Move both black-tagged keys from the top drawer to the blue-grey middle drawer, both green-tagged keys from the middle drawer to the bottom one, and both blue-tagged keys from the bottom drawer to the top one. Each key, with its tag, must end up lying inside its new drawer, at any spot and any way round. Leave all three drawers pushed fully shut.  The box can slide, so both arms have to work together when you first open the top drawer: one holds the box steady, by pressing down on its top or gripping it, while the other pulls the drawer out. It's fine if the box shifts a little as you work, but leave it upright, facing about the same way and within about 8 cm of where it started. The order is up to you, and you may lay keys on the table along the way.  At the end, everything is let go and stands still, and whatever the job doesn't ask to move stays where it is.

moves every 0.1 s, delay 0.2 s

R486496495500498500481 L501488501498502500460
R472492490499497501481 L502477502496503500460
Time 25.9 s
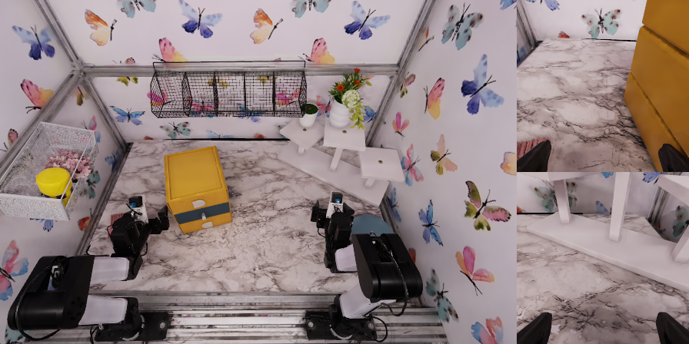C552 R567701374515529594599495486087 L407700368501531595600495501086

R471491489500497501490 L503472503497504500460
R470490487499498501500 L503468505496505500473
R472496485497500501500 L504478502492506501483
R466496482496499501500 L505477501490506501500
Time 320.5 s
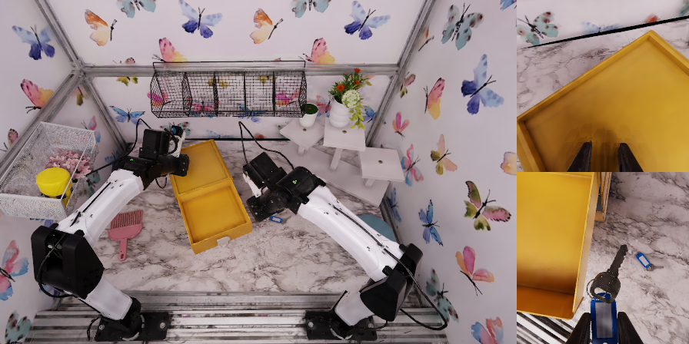C552 R500664345475591534585503553021 L437667394517569571597500477020

R476490509504505501500 L491558469476501506500
R471488510504505502500 L491558469476501506500
R460488511505504502500 L491558469476501506500
R472491509504504501500 L491558469476500505500
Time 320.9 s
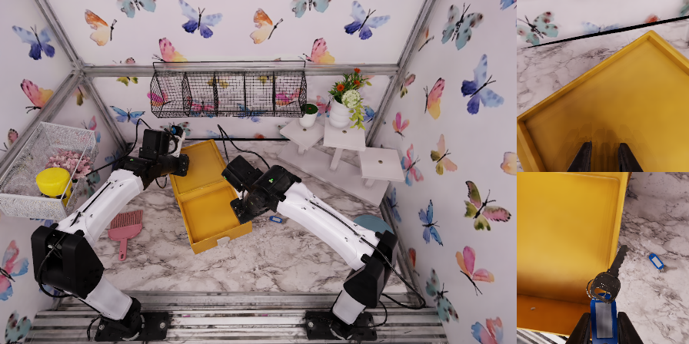C552 R492665344478592532586502552021 L437667394517569571597500477020

R474492509504504501500 L491558469476500505500
R472491510504505501500 L491558469476501506500
R462489511505504502500 L491558469476501506500
R472492508504503501500 L491558469476501506500
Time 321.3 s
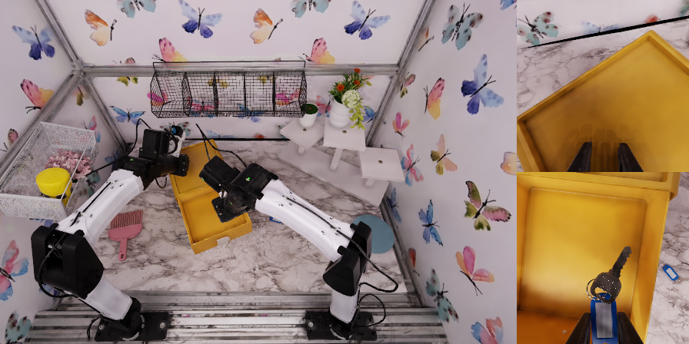C552 R480665345477592533586503551021 L437667394517569571597500477020

R477504507503503499500 L491558469476500505500
R480511508502504499500 L491558469476500505500
R474515510503504499500 L491558469476501506500
R480521509503503499500 L491558469476501506500
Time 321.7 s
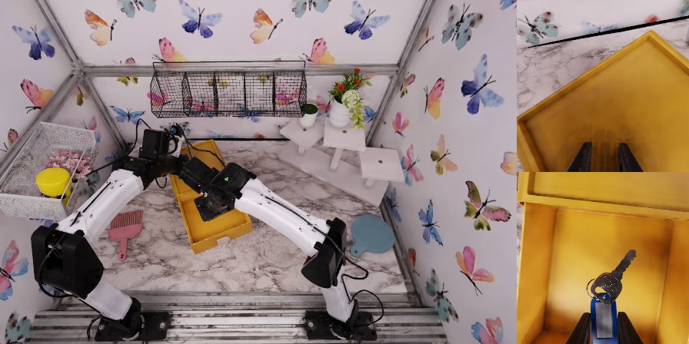C552 R468666346476591534586503551021 L437667394517569571597500477020

R488520508503503500500 L491558469476501506500
R496516509504503501500 L491558469476500505500
R497510511504503502500 L491558469476500505500
R496503511505502503500 L491558469476501506500
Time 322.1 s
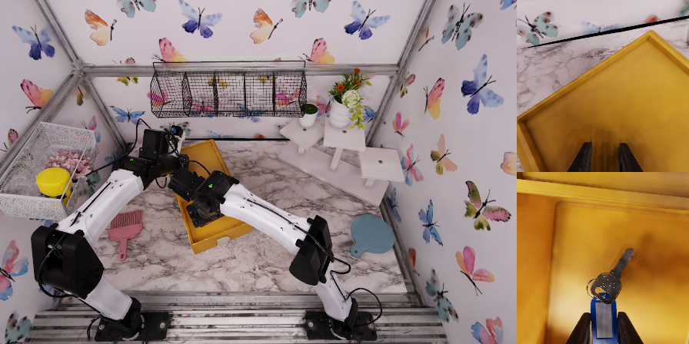C552 R463676346481593532587501550021 L437667394517569571597500477020

R495494511506502505500 L491558469476501506500
R496494511506502504500 L491558469476501506500
R498494510505502504500 L491558469476500505500
R498493510505502504500 L491558469476500505500
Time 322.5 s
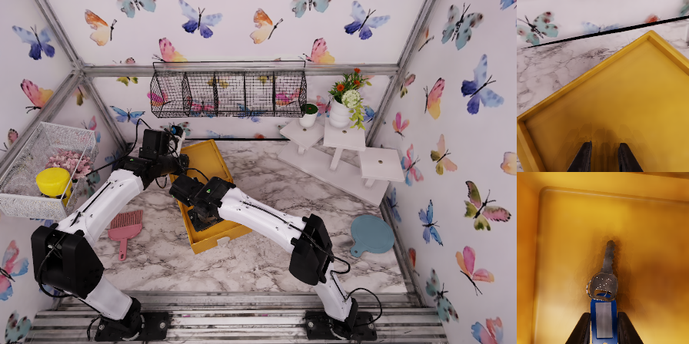C552 R462682346482593531587500550021 L437667394517569571597500477020

R499494509505502503500 L491558469476501506500
R500494509505502503500 L491558469476501506500
R501494508504502502500 L491558469476501506500
R502493507504502502500 L491558469476500505500
